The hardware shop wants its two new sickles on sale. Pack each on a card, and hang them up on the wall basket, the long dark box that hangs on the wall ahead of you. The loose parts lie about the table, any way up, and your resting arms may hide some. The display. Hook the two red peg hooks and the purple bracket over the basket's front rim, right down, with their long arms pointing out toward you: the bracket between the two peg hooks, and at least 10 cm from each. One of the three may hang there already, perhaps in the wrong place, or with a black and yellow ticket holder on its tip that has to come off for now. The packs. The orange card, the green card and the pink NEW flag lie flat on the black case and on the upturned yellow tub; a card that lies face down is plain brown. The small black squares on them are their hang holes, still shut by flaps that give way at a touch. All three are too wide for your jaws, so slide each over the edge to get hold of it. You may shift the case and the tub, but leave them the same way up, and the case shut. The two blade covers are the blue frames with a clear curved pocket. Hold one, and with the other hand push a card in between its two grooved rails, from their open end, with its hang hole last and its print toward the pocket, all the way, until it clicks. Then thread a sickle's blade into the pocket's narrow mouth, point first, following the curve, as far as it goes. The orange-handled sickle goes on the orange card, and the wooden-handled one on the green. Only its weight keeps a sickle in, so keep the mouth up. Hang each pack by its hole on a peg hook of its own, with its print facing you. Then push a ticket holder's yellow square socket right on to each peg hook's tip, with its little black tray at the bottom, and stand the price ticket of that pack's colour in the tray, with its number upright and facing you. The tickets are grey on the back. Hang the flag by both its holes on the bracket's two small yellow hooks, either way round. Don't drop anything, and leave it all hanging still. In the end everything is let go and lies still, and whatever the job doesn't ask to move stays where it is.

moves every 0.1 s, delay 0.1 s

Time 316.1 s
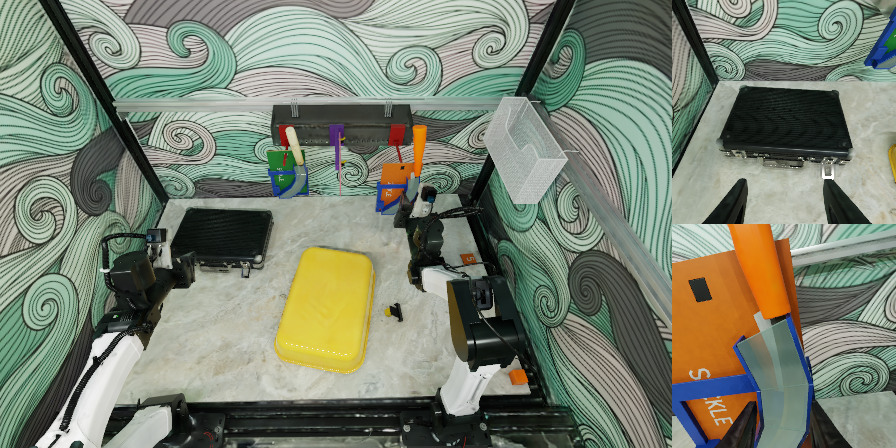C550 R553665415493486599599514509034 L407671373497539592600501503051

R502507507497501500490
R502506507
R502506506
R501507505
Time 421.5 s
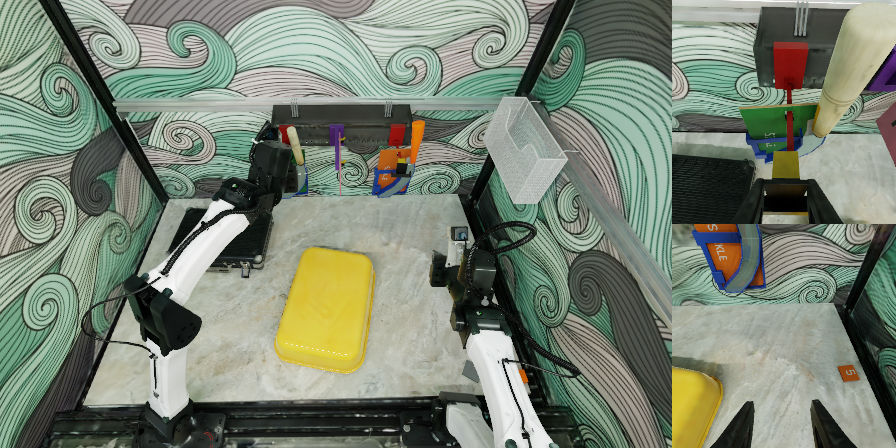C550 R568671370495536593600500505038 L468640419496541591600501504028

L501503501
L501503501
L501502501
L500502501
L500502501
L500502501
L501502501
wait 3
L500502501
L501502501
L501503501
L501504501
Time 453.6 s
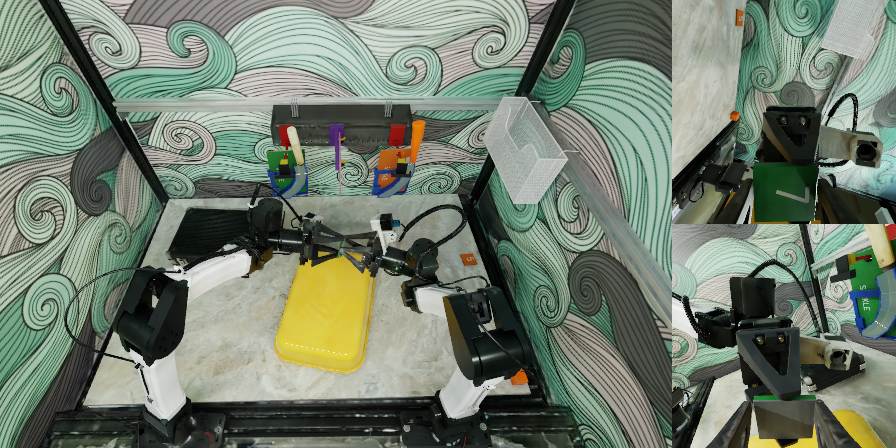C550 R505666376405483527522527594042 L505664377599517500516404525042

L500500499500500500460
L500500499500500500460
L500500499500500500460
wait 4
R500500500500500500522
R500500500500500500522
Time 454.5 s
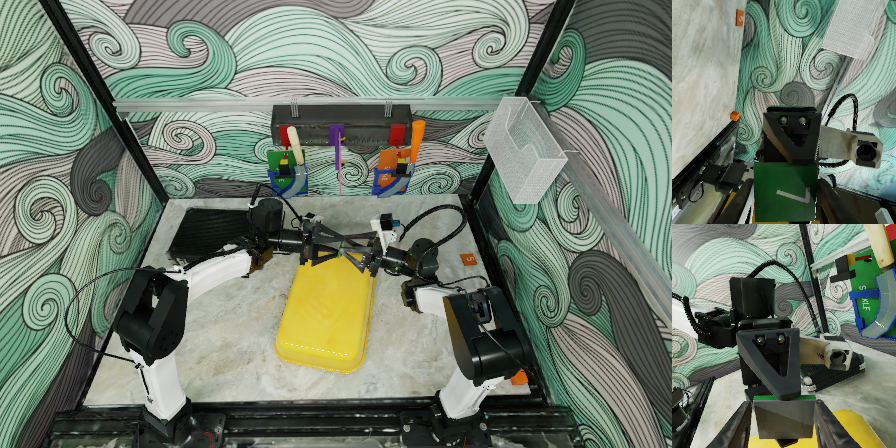C550 R505666376405483527522527594042 L505664377599517500516404525041

R500500500500500500520
hold
L498501500
L498501500
L498501500
hold
R517502495
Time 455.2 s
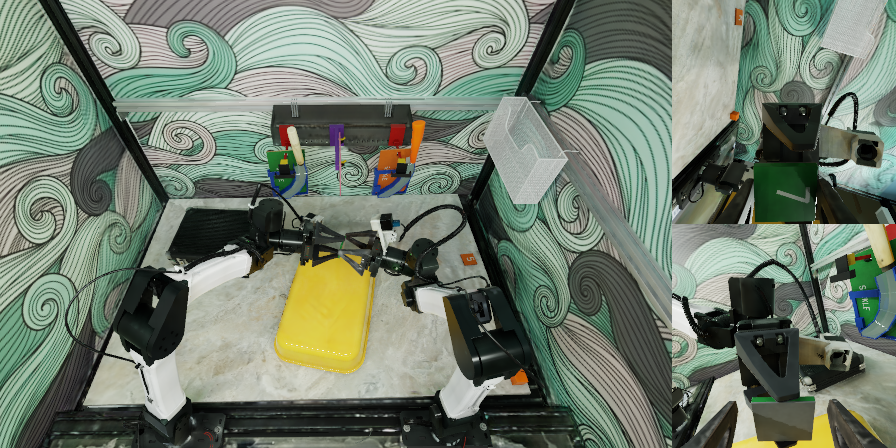C550 R505666376405483527522527594062 L506664376599516499516404524041

R533504491
R543497499499509500500
R541484506501515500500
R536475514501523498500 L492510513497491507490
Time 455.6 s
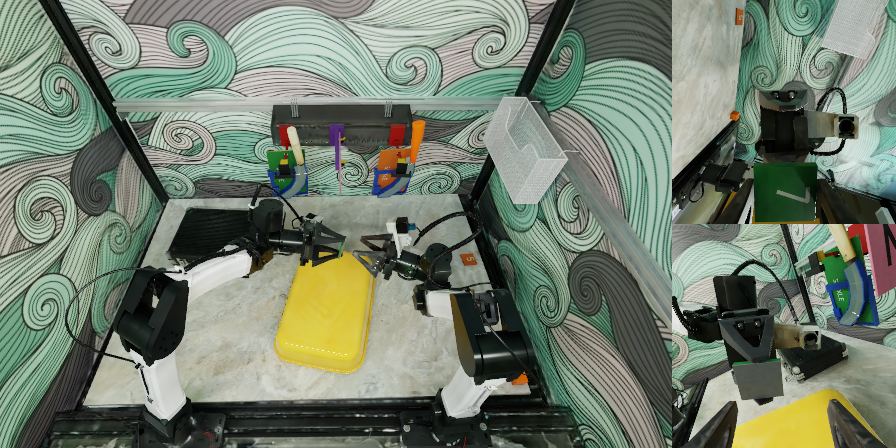C550 R518669378409485538531533589062 L506664376599516499516404524041

R536475522500529496500 L484521526494482515490
R541486525497534493500 L474531532492475523490
R546496525493537490500 L465533535493472527490
R551503520492538487500 L456529530495473531490
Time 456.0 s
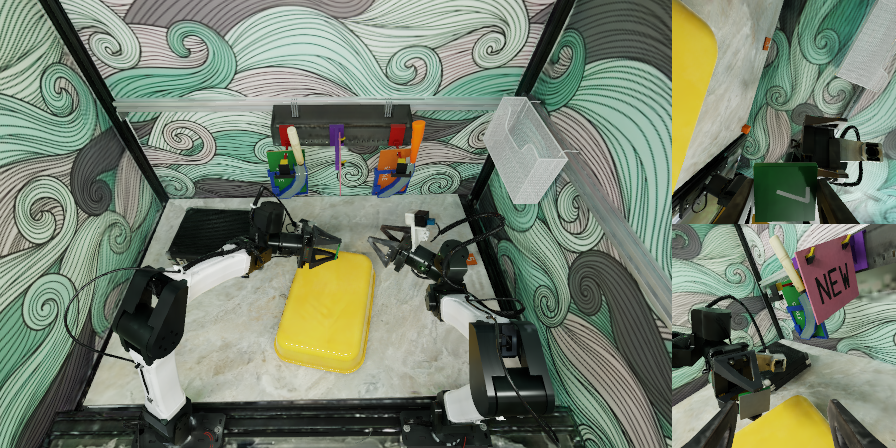C550 R530663383423489563558532575062 L501676383592535514528412539041

R554505513491537485500 L451525524496475533490
R556507504490536482500 L443524514496478535490
R557509497489534480500 L437526506495480537490
R557510487487532477500 L431528497494483540490
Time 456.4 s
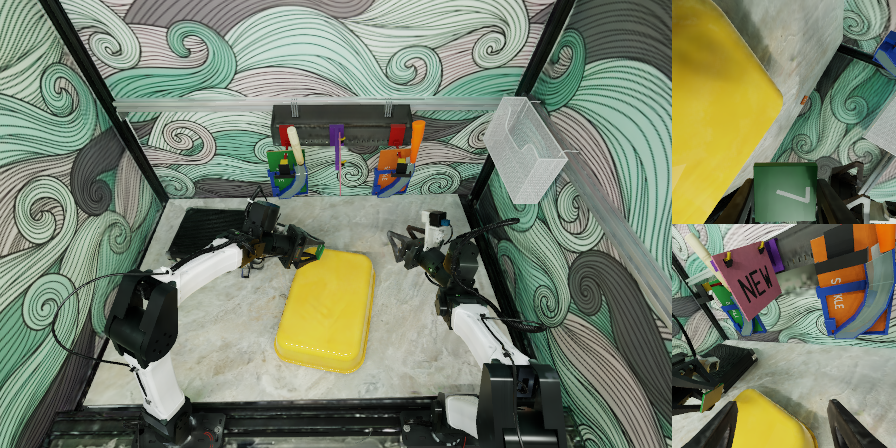C550 R546666383451508587584528545062 L486687389571564530543427553041

R558511480486531476500 L428528491493486541490
R557513470484529474500 L430531487493489543490
R556515462483527473500 L431535484492490543490
R540509471488518480500 L433539482492492544490
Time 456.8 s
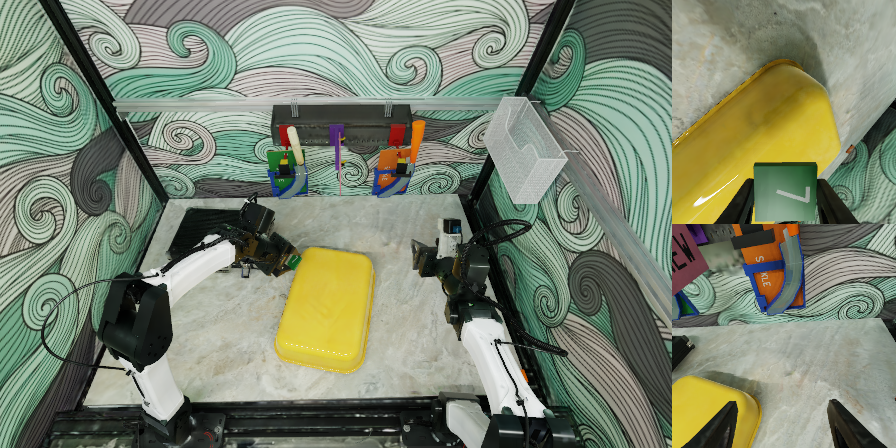C550 R562671375483530594598511514062 L467700386537588530559453566041

R523502483493510487500 L434544481492494544490
R510496494497504493500 L436546480491496544490
R504489499501501496500 L437550476489498545490
R501484501504500497500 L451552478490500536490
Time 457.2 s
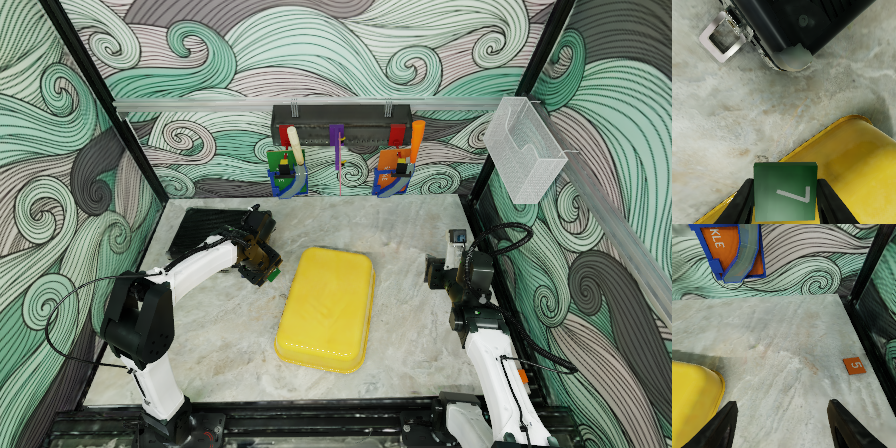C550 R568675370495541591600503505062 L450712383500597525566481572041

R500481502505499498500 L465550483492502526490
R499483502505499498500 L477541490495502516490
R499487501504499499500 L487534497498502510490
R499492500 L492520500500502507490
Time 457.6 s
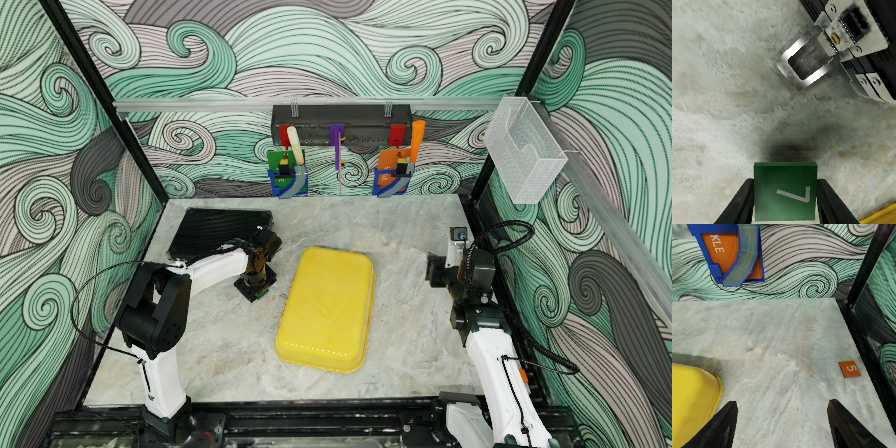C550 R568672371495538592600501505062 L442726378483597519568498573041

R499496500 L494512501500502505490
R499497501 L495506500499502505490
R499498501 L494506498498501505490
R499498501 L493506496497501506490
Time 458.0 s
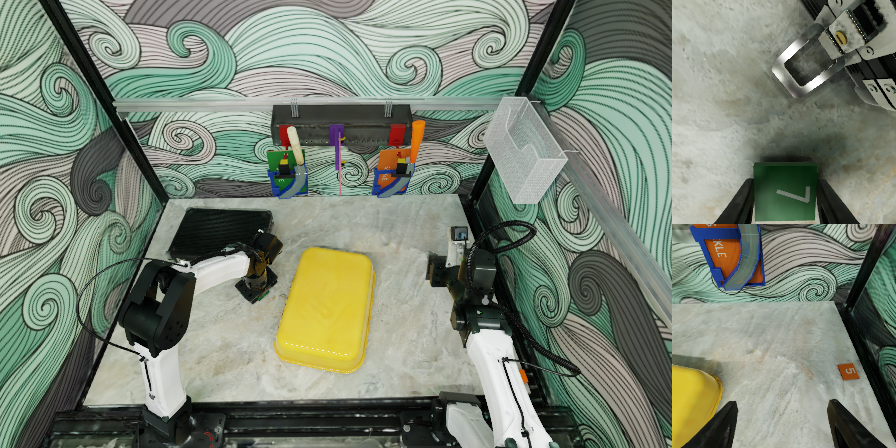C550 R568671370495538593600500505062 L442727379483596521569496573041

L493506496497501506490
L494505496497501505490
L496504497498501503490
L496504497498501503490
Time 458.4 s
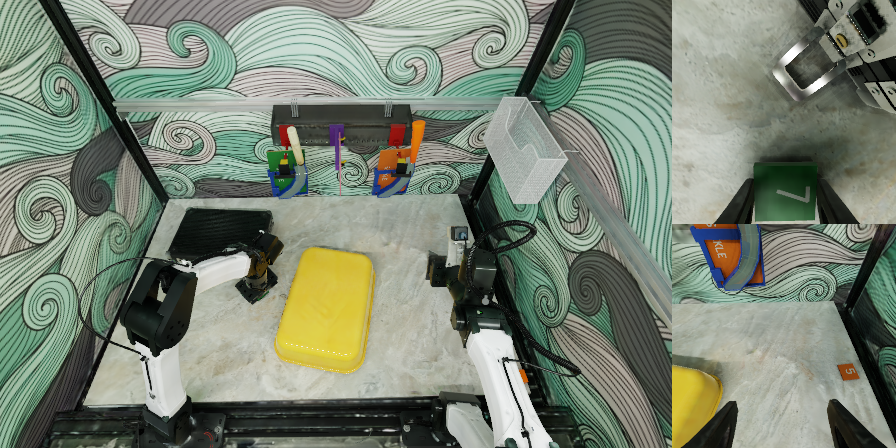C550 R568671370495537593600500505062 L442728379481596521569498572041

L496504497
L497504497
L497504497
L498504496
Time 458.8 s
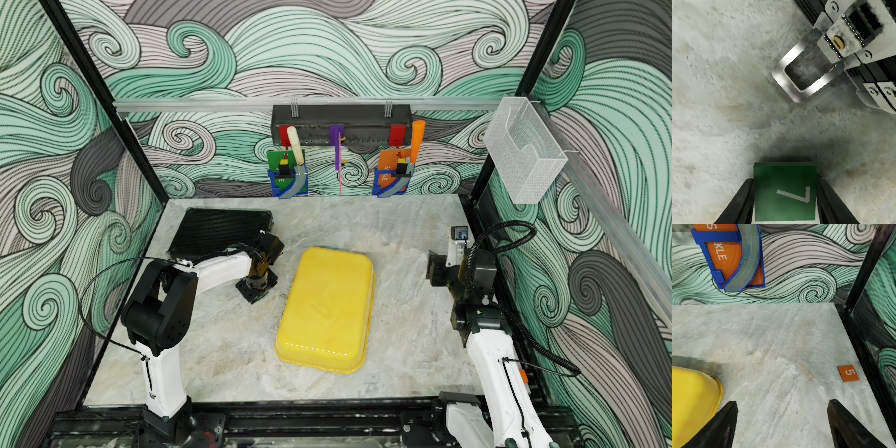C550 R568671371495537593600500505062 L442728379480596522570499571041

L498503496
L498504496
L499503498499499500490
L500501499499499499490
L500501499499499499523
L500501499499499499523
L501501499499499499521
L501501497
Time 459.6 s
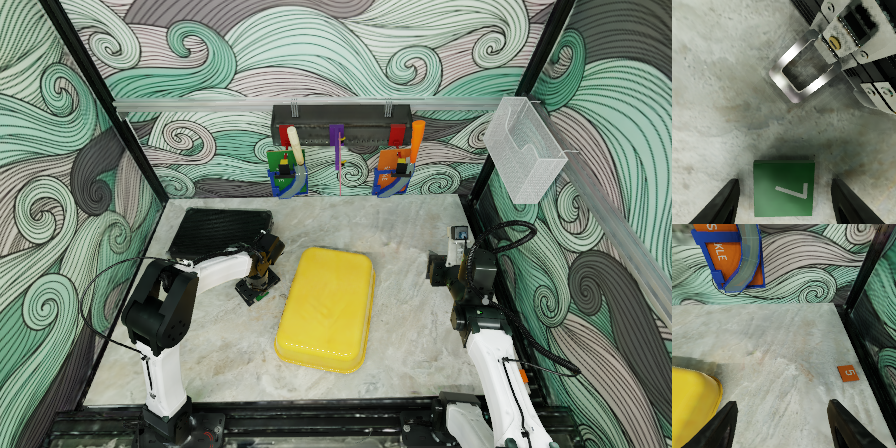C550 R568671371495537593600500505062 L442728380480595522570499571063

L501501497
L501501497
L503485495499501499500
L506468492498503499500
L505460497496512500500
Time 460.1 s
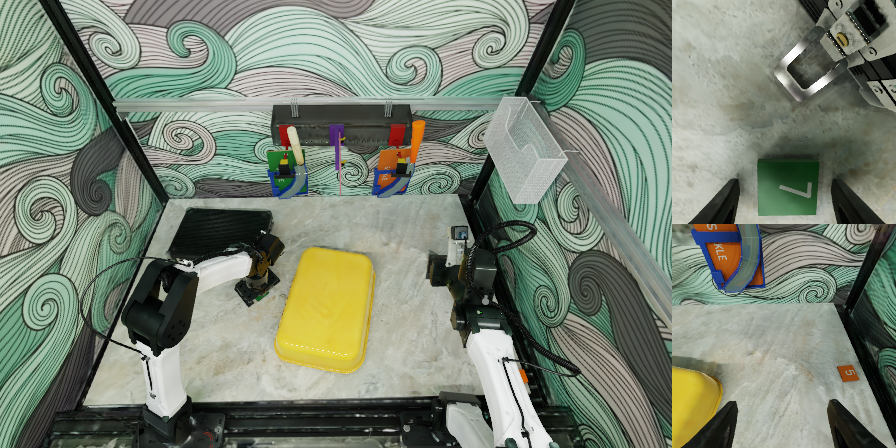C550 R568671371495537593600500505062 L441728377478596518570503571063

L507453506497521499500
L506453509496530498500
L503455507494535498500
L501458505494539497500
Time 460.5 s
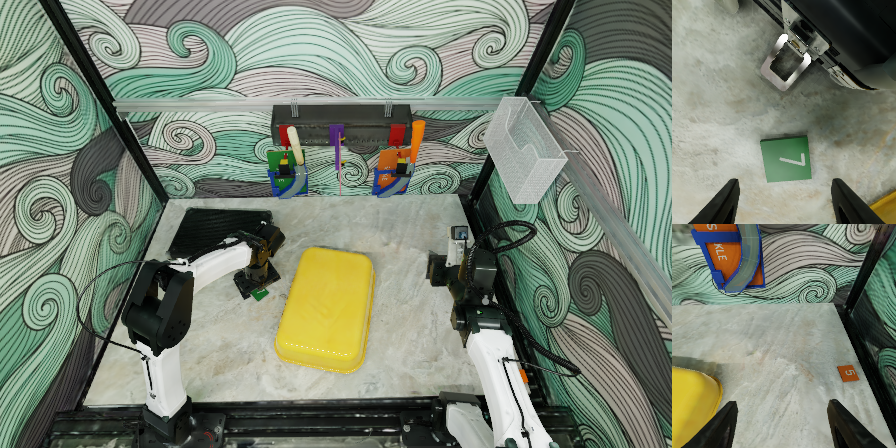C550 R568671371495537593600500505062 L443720378480597515582508557063

L499460504494540497500
L500467503495541497500
L502471503495542497500
L504479503496542496500
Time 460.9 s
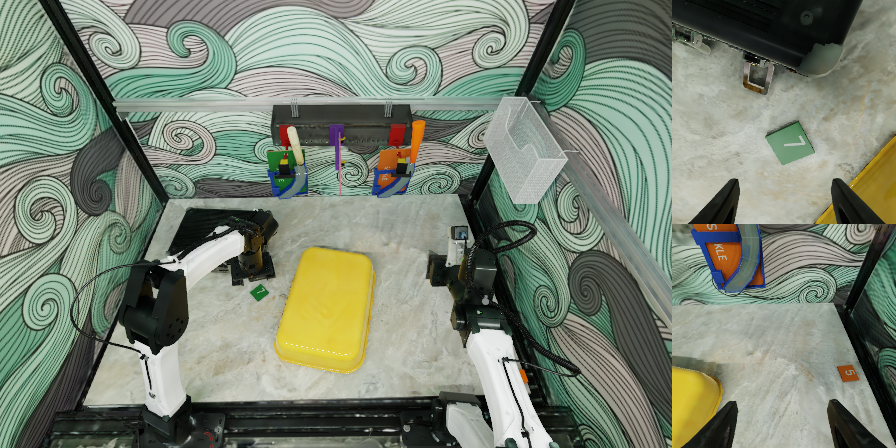C550 R568671371495537593600500505062 L444713378486598512597511523063

L505486504496542496500
L505497504496542496500
L507504505496542496500
L507510505497542496500
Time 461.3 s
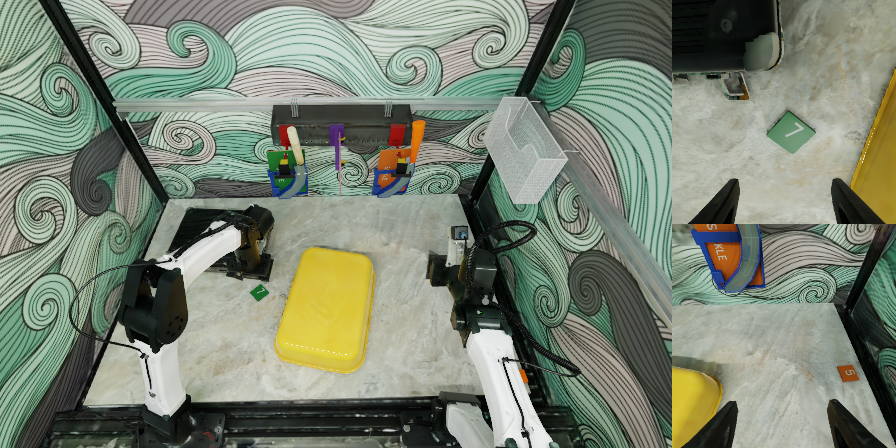C550 R568671371495537593600500505062 L445713375492599507597509479063

L508512506498542495500
L508513507499542494500
L507516506499542494500
L506512506500531494500
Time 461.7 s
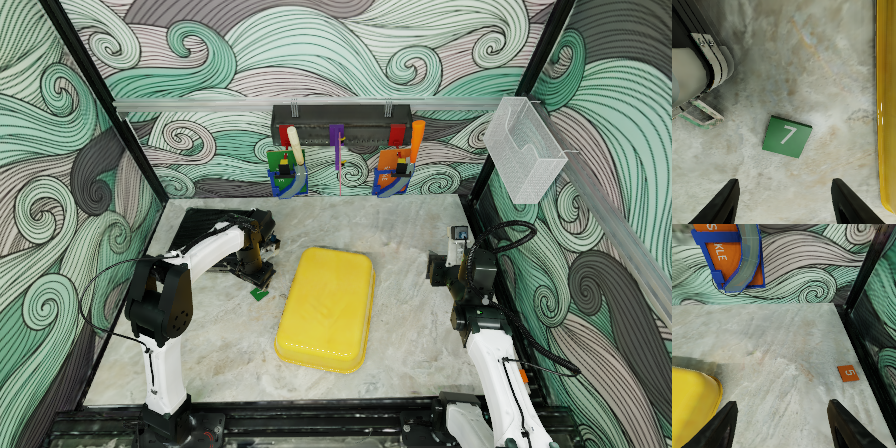C550 R568671371495537593600500505062 L445718373495600503582505442063

L506505506502519495500
L506498507504510495500
L506496507504505495500
L505496506504503495500
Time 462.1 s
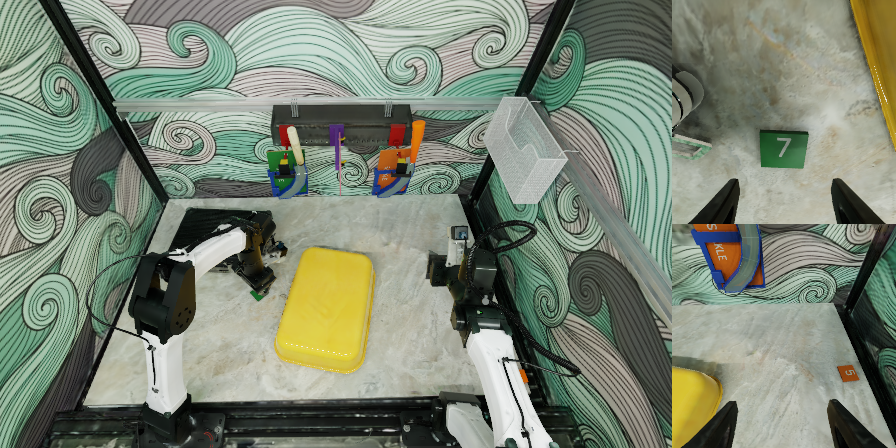C550 R568671371495537593600500505062 L445720372496600501572503431063

L505495506504502495500
L504495505503501496500
L503493505503500497500
L502493503503500498500
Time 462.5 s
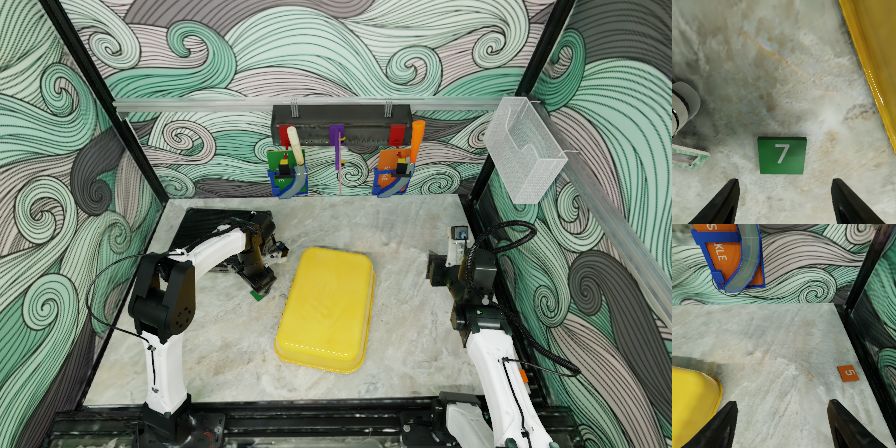C550 R568671371495537593600500505062 L446721373500600502571502429063

L501493503
L500493502
L500494501
L500496500
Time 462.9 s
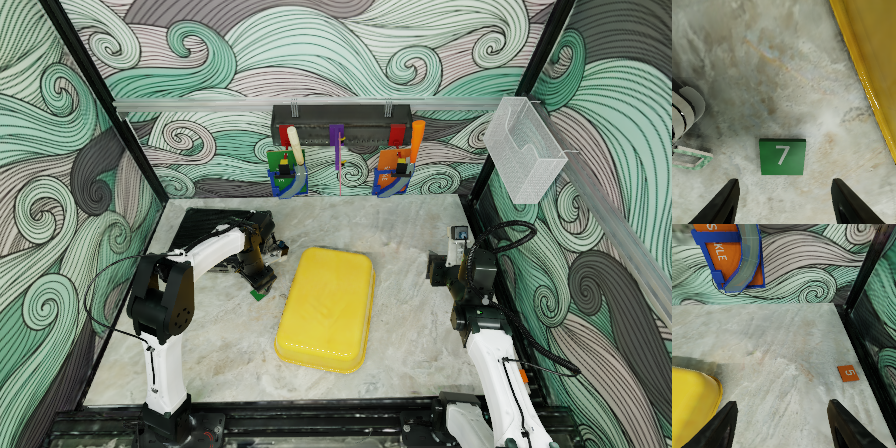C550 R568671371495537593600500505062 L447720373501600504571502429063

hold
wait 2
L498509500499500500500
L497516499499501499500
L497518499
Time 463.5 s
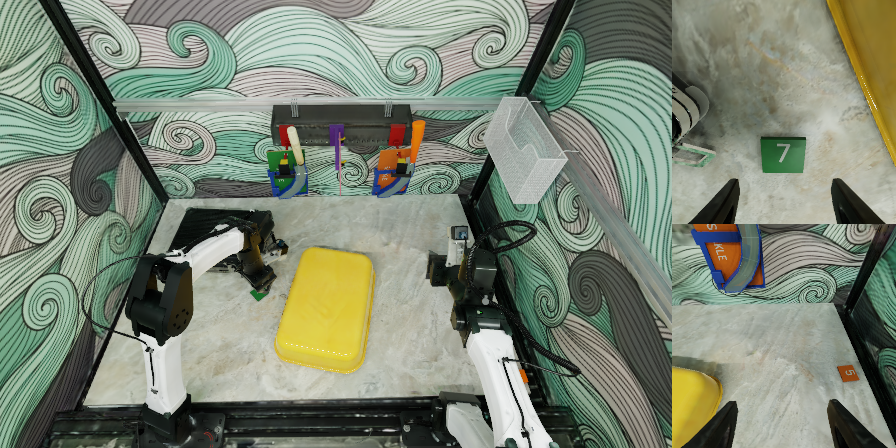C550 R568671371495537593600500505062 L446720373501600504571502429063

L498519499
L501518502
L501518502
L501518501
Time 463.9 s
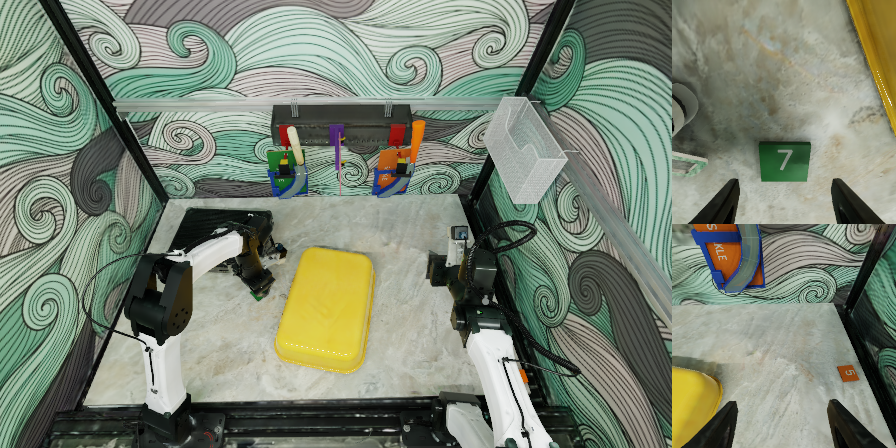C550 R568671371495537593600500505062 L445723373502600505571502429063

L501519500
L500520499
L500522498497500501500
L500522498496500501500
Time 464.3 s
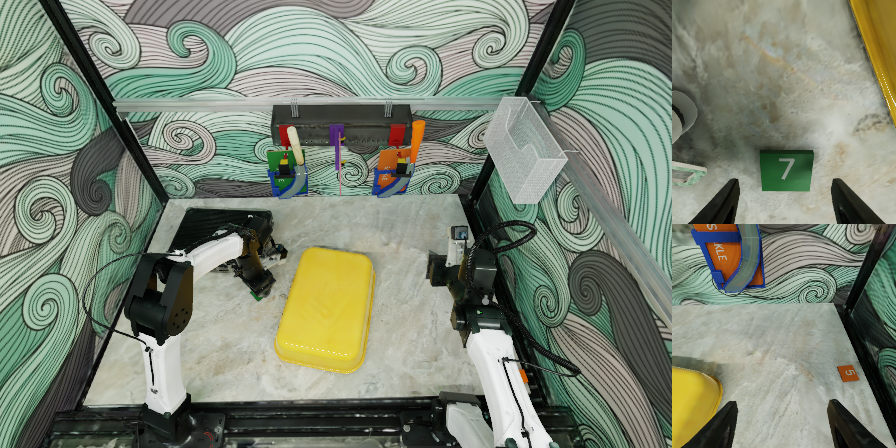C550 R568671371495537593600500505062 L446725373502600506570503429063

L500521497496500501500
L500519497496500501500
L499517496496500501500
L499516496496500501500
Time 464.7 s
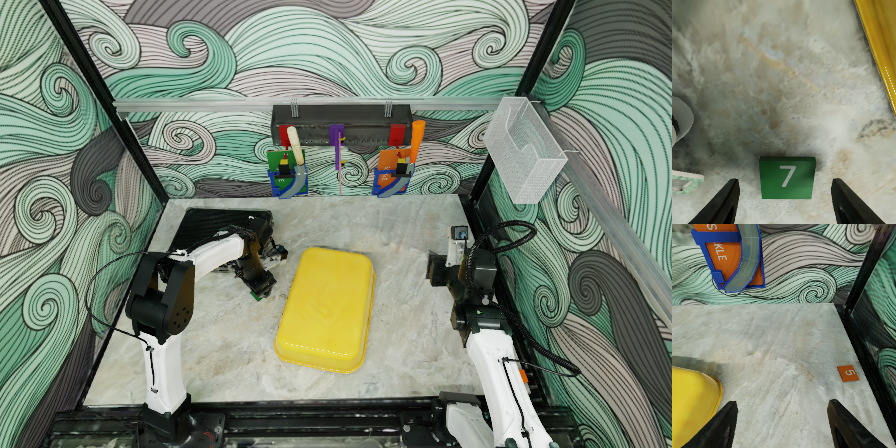C550 R568671371495537593600500505062 L446726374502600507570503429063

L499516496496500501500
L499516496496500501500
L499514496496500501500
L499509497
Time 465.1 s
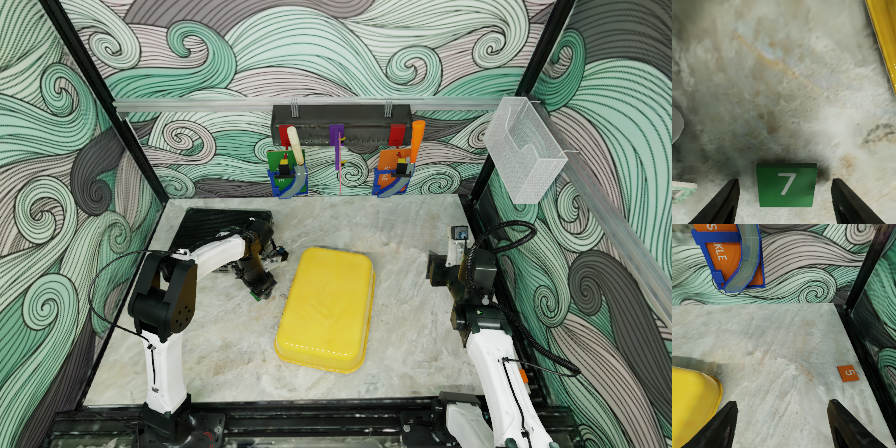C550 R568671371495537593600500505062 L446729373502600504570502429063

L500504499
L500504499
L500503499499500500460
L500504499499500500460
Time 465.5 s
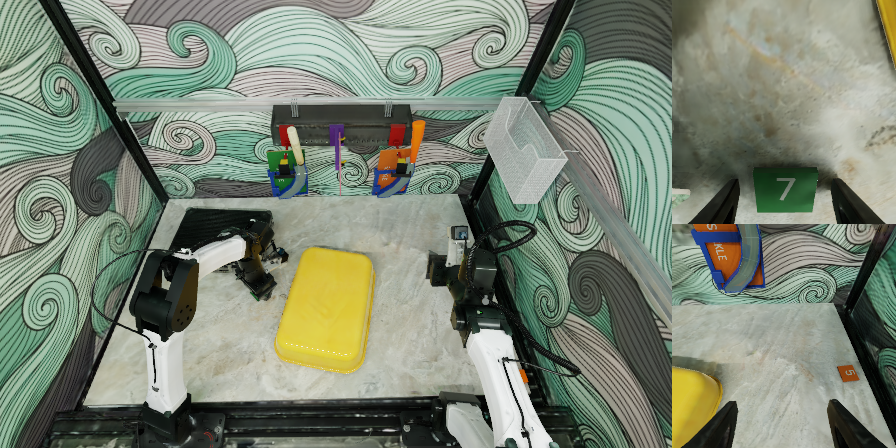C550 R568671371495537593600500505062 L445729374501600505571503429045

L501504497498501500460
L502504496498501500460
L502504496498501500460
L502504496498501500460
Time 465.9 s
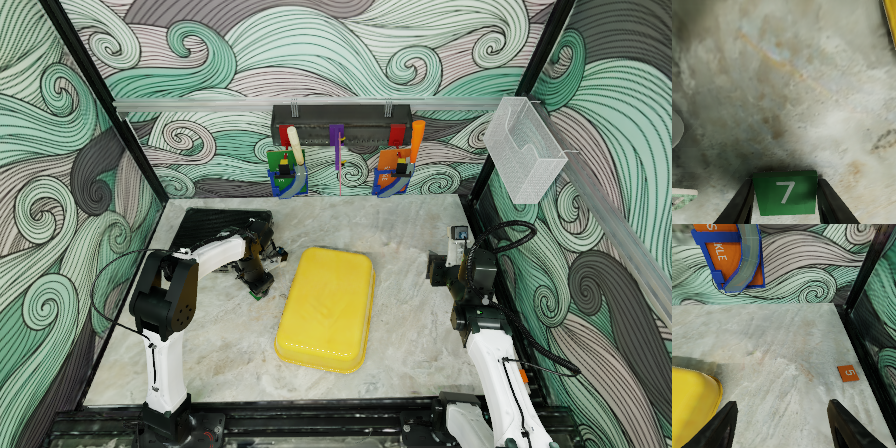C550 R568671371495537593600500505062 L445729374501600505571503429042

L502492496
L501481496
L502470496
L502460499
L503465501
L502473500
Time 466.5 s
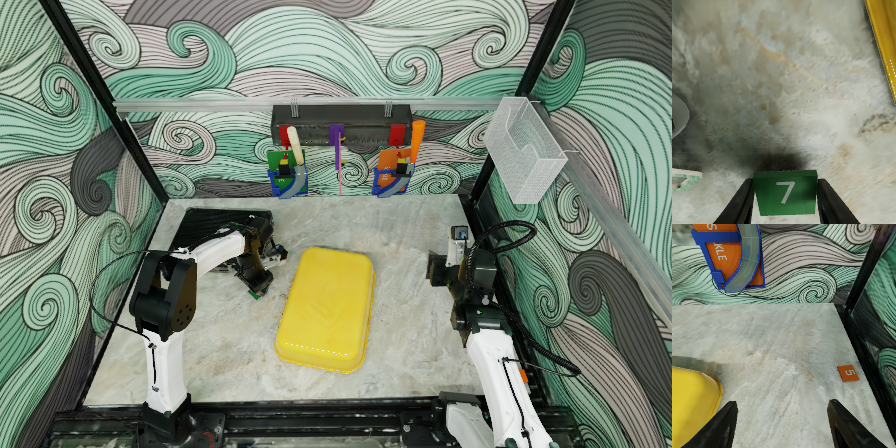C550 R568671371495537593600500505062 L445724373501600502571501429042

L502479498
L502480500
L503480502503501499490
L503480503504501498490
